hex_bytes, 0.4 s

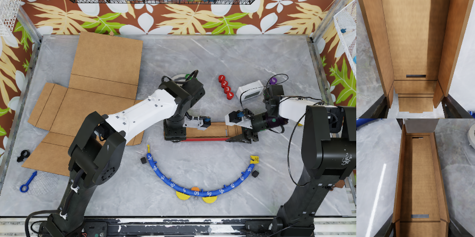R 180 841 331, -77 63 -3, -3 0 100, 60. L -7 829 326, -1 100 0, 3 0 -100, 63. Camera 854, 0 91 41, 100 0 0

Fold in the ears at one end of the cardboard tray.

80080080080080080066380C80180A80F7FD800C28
